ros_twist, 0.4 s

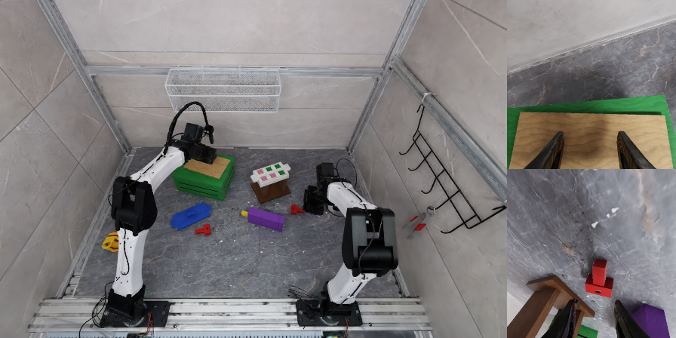R 363 -278 68, 31 20 -93, -95 17 -28, 34. L 574 123 138, 61 -23 -76, -36 -93 -1, 50. Camera -138 -54 877, 65 -1 -76, -1 -100 1

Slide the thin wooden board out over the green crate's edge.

right_twist: {linear: {x: 0.000, y: 0.000, z: 0.000}, angular: {x: 0.00, y: 0.00, z: 0.00}}
right_gripper: {position: 0.034}
left_twist: {linear: {x: 0.000, y: 0.000, z: -0.001}, angular: {x: -0.01, y: 0.01, z: 0.01}}
left_gripper: {position: 0.050}
